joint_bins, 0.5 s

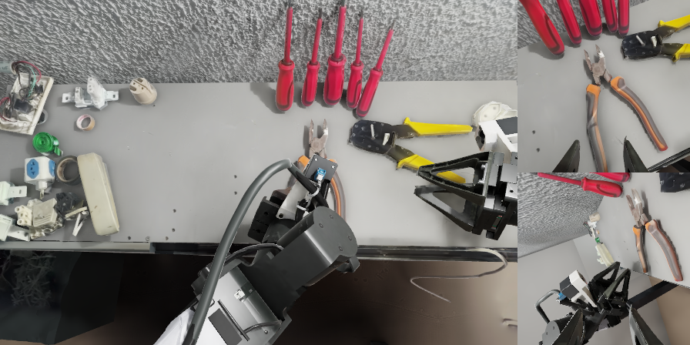R joints 2 99 61 -16 -62 55, 376 -145 170, 24 90 -36, -33 -27 -90, 41. L joints -47 107 66 -11 -19 -19, 357 8 88, 64 -20 -74, -35 -94 -5, 38. Camera 271 37 629, 22 6 -97, 7 -100 -5

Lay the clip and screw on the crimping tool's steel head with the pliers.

128 128 128 128 128 128 117 128 128 128 128 127 128 106
